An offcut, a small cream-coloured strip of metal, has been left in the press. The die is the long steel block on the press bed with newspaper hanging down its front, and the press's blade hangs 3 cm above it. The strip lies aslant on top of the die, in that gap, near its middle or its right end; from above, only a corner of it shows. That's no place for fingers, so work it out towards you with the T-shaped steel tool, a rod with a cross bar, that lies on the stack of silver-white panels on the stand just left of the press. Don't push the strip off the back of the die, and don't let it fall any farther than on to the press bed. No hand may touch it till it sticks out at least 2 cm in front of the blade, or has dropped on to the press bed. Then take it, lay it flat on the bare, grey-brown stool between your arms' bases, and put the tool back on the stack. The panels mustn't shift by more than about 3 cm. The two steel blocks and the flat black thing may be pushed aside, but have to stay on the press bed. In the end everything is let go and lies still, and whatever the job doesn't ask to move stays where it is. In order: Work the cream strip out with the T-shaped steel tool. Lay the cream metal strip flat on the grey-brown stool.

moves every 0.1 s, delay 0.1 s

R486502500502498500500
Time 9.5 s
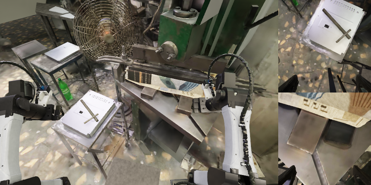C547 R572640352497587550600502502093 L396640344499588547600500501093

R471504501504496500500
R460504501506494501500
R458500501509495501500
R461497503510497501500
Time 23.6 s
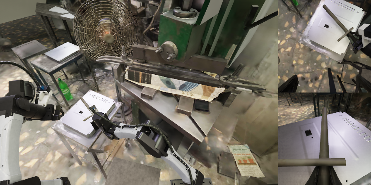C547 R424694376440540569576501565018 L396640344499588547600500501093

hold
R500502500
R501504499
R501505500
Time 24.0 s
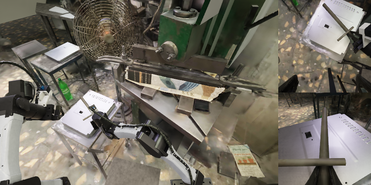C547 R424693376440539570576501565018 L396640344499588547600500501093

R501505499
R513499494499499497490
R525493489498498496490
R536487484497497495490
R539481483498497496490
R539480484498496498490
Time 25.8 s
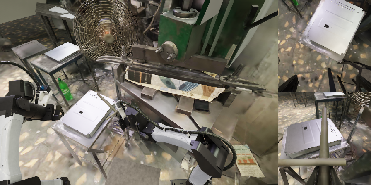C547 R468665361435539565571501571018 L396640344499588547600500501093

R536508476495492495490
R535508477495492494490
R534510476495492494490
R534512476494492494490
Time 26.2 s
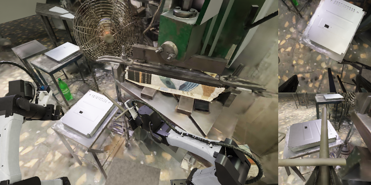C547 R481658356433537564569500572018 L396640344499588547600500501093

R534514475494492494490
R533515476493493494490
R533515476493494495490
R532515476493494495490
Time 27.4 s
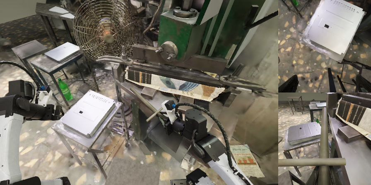C547 R522640342438531572576500565018 L396640344499588547600500501093

R526510483491503500490
R526505483492504501490
R526500483493505501490
R526498484494507501490
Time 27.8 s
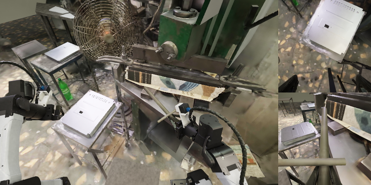C547 R535637338448529580584501554018 L396640344499588547600500501093

R525499485493508502490
R525501486492509501490
R526502487492510501490
R526503489491512501490
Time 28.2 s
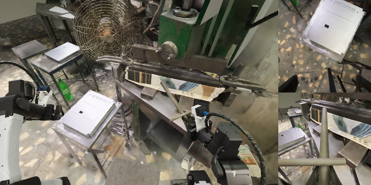C547 R548629332465525590593500537018 L396640344499588547600500501093

R526503489491513501490
R524503491491513501490
R524502494491514501490
R525504496490513501490
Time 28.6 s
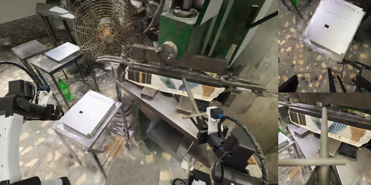C547 R560624328488524596599496513018 L396640344499588547600500501093

R528504499490514502490
R534505503488514503490
R535507507487511505490
R535510509487505508490
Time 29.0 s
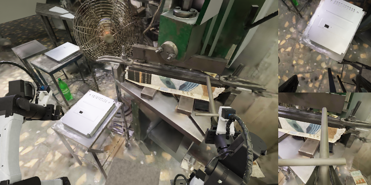C547 R572618324521526594598488482018 L396640344499588547600500501093

R536511510488502510490
R523514511491496512490
R517515513494490514490
R512515513497487515490
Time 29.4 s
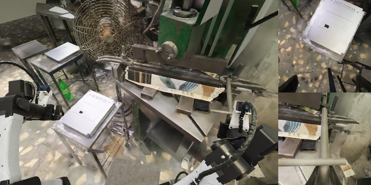C547 R584616324533533588594484470018 L396640344499588547600500501093

R514511511499489515490
R513511512500489515490
R508513513502487516490
R505512512503486517490
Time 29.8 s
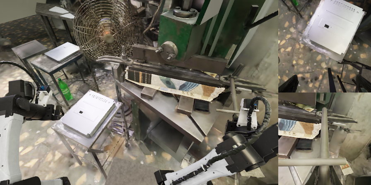C547 R591616324532537587595484472018 L396640344499588547600500501093

R503511512504487517490
R503510512505487517490
R501511512505487518490
R501510512506487518490
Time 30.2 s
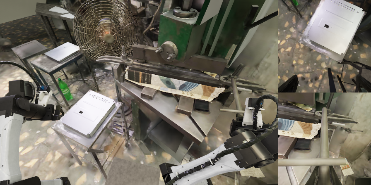C547 R594616325530537588595484474018 L396640344499588547600500501093

R501509512506487518490
R499510511506488518490
R496510510506489518490
R493510510506489518490
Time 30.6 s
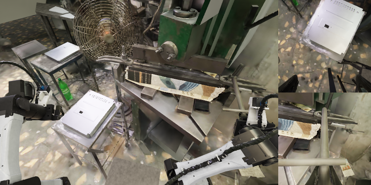C547 R596616325528538588596485477018 L396640344499588547600500501093

R491510510506490518490
R491510510506490518490
R492510510506490518490
R492509509506491517490
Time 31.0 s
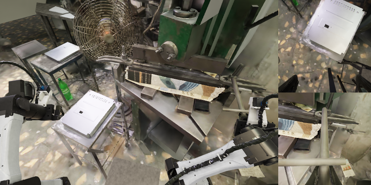C547 R596616326525538589597487478018 L396640344499588547600500501093

R491506507505492514490
R488503505505494509490
R489500504505495506490
R490497503504496503490
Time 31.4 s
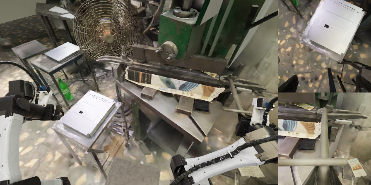C547 R597619327517540590598500482018 L396640344499588547600500501093

R492496502503497501490
R496497501
R499498500
hold
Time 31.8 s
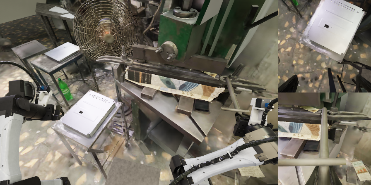C547 R595618328513537592599502485018 L396640344499588547600500501093

hold
hold
R505501507499499499490
R509503514499497499490
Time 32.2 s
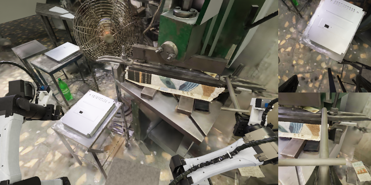C547 R595618328513537592599502485018 L396640344499588547600500501093

R514504519499496499490
R520506521497498499490
R525506520497500498490
R528507521497500498490
